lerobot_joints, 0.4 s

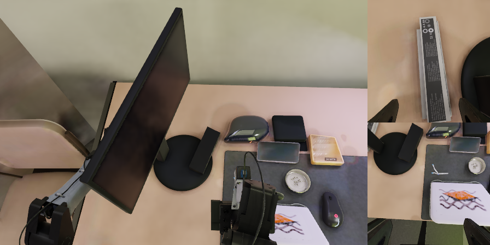R joints -12 77 99 -83 -7 -12, 281 -271 316, 48 1 -88, 2 -100 0, 92. L joints -12 130 98 -19 5 5, 566 93 63, 60 -22 -77, -33 -94 1, 78. Camera 142 -205 985, 49 11 -86, 7 -99 -9
{"right_j1.pos": -12.2, "right_j2.pos": 77.5, "right_j3.pos": 98.6, "right_j4.pos": -83.0, "right_j5.pos": -6.6, "right_j6.pos": -11.5, "right_grip.pos": 100, "left_j1.pos": -12.2, "left_j2.pos": 130.1, "left_j3.pos": 98.0, "left_j4.pos": -18.8, "left_j5.pos": 5.1, "left_j6.pos": 5.4, "left_grip.pos": 85}

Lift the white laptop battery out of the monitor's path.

{"right_j1.pos": -12.2, "right_j2.pos": 77.5, "right_j3.pos": 98.6, "right_j4.pos": -83.0, "right_j5.pos": -6.6, "right_j6.pos": -11.5, "right_grip.pos": 100, "left_j1.pos": -13.4, "left_j2.pos": 138.2, "left_j3.pos": 107.2, "left_j4.pos": -21.9, "left_j5.pos": 3.0, "left_j6.pos": 4.1, "left_grip.pos": 83}
